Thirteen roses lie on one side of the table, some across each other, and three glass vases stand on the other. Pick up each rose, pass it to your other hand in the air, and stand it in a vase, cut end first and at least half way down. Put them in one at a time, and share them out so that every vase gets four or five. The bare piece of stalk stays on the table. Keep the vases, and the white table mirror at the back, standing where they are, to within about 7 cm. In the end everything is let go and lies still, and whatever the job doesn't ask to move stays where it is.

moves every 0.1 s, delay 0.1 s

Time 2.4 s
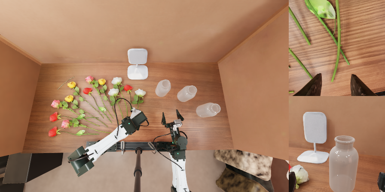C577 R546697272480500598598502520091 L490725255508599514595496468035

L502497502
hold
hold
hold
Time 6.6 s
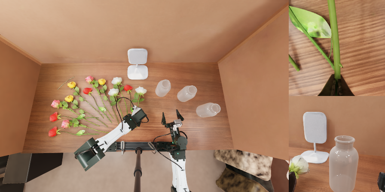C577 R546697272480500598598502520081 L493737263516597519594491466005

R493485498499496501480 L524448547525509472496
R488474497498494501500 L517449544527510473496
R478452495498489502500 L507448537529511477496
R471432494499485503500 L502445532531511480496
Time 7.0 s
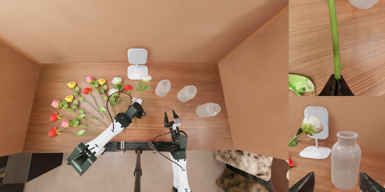C577 R544697272477506597597503523051 L503721282548576543585471457005

R463422496497483504500 L496440526533511483496
R458418498496480504500 L492436521535510486496
R452418500495480505500 L486434514537509489496
R450420501495480505500 L483432508538508491496
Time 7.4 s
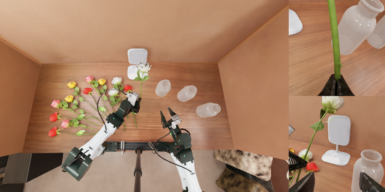C577 R532676272458513590591506541051 L502702295566543562575472440005

R449428501495480505500 L481437501537507494496
R451434502495482505500 L481441495535506496496
R457446500496485504500 L484453490529505499496
R463454498498488504500 L487462488524504500496
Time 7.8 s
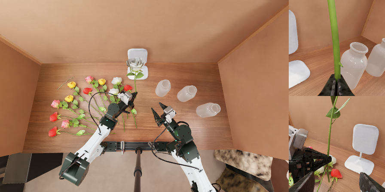C577 R515658274440521578580512558051 L496682300571509570570490430005

R477466496499492504500 L493473488517503501496
R486473496501495504500 L496480490512502501496
R493480496501497504500 L498485491508502500496
R496480495502497504500 L498486493506501499496
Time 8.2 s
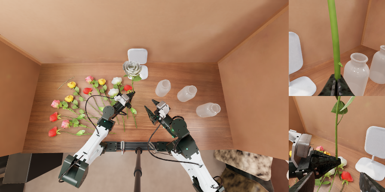C577 R508653275435524572576514564051 L493676299573499569569501427005

R498480495502498504500 L498487493505501499496
R498481495502498504500 L499487493504501499496
R499482495502499504500 L498487493504501499496
R499482496502499504500 L498487493505501499496
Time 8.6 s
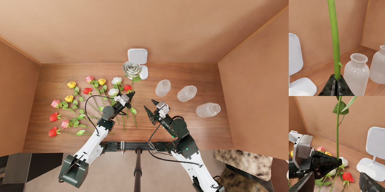C577 R507652275434524571575515564051 L493676298573498568568502427005

R499485496502499503500 L499490495504500499496
R499491497 L500496497
R499496498
hold
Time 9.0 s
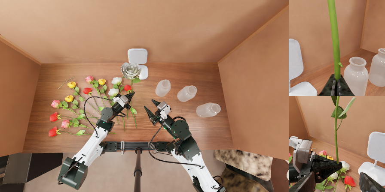C577 R507648274433521571574516565051 L493673297573496568568504427005

hold
hold
hold
hold
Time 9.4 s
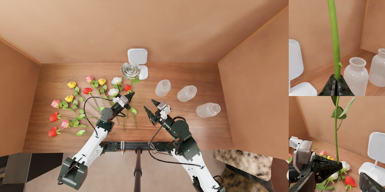C577 R507648274433520571574516566051 L493673297573495568568504427005

hold
R497500503501500501500
R493499507502500502500
R486499515505500504500
R480503522506501505500
R472511530505502505500
R467521536503503504500
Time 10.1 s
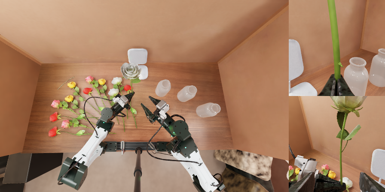C577 R501639277430505571571513569051 L493673297573495568568504427005

R466525540501504502500
R467528542498505500500
R473523537498505500500
R477515533498505500500
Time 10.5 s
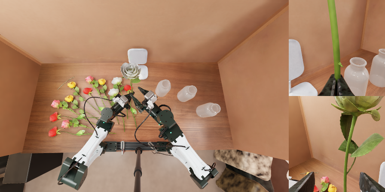C577 R489643290429499571570513570051 L493673297573495568568504427005

R485503525500504501479
R491495518501504501479
R497496512501504501490
R499498509501504501500
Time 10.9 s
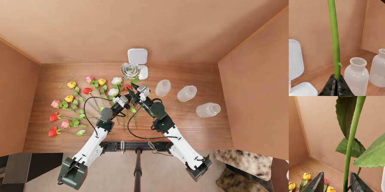C577 R483646297430500571571514569031 L493673297573495568568504427005

R501500507500503501500
R501501506500503500500
R502500506500503500500
R502500506500503500500
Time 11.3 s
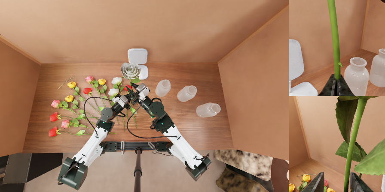C577 R482645297430499572571514569031 L493673297573495568568504427005

R502501506500503500470
R502503505500503500469
R500502502500501500490
R498503500
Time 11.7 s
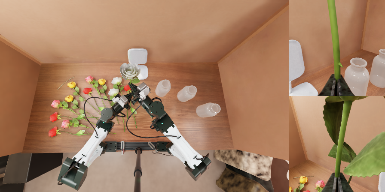C577 R483645299433499574573514567004 L492673297573495569569504427005

R498502500
R499502500
R499502500
R499503500
R499502500 L497500497499501500530
R500502501 L494500494499501500530
R507500506499501500497 L491501488498501499518
R515497511499503500497 L486504485497500499500
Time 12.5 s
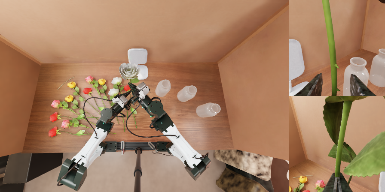C577 R483646299433500574573514567003 L492672296573495568569504427033

R528494522499505500498 L488514487490500498500
R540491532499508500498 L491520491484500497500
R555486539499510501498 L499528498476500495500
R562483540498510501498 L505533503470499494500
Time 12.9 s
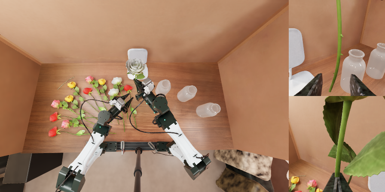C577 R491646307438502578578515561003 L488678292572504569569496428033

R570483539498511502498 L512535507466497494500
R571482535498510503498 L516530511465495495500
R572484528497510503498 L519527509465492496500
R572485523497509503498 L518527507465490497500
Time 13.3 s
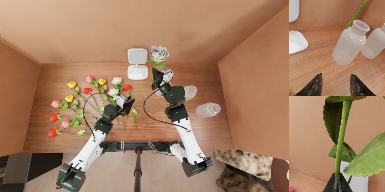C577 R516643320451504587586516548003 L490695292570533563572468438033

R563485516498507503498 L515529502465487499500
R555486511498506503498 L513530499466486502500
R539489505499504503498 L511529495467484504500
R528491502499502503498 L509527492468483507500
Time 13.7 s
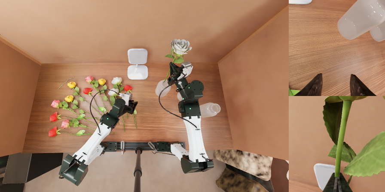C577 R537640327461506592591519537003 L494710288561563548580451464033

R516493500 L506525488470481510500
R510493499 L503524486471480512500
R506494498 L500521482474479515500
R506494499 L497519480475479518500
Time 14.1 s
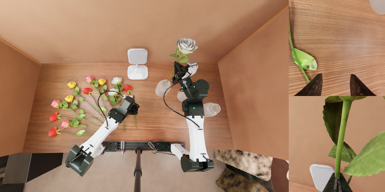C577 R541639327461506592591520537003 L493721279541587526591458496033

R507494499 L495513481479480519500
R507494499 L494509484483481520500
R506495499 L495504488489484517500
R503497499 L496502492493487515500
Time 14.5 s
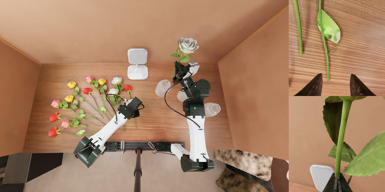C577 R542638327462506592591521536003 L489726268516599505597483520033

R502498499 L498500498497490510500
L500500502500493507500
L501500505501495504500
L502500505501497503500
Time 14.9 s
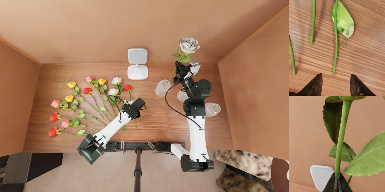C577 R543638327462506592591522536003 L488727265506600500596494528033

L502501505501498503500
L502501504501499503500
L501501503
hold
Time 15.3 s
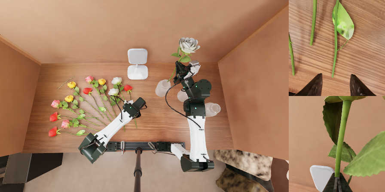C577 R543638327462506592591522536003 L488727266504600501595496530033

hold
hold
hold
hold
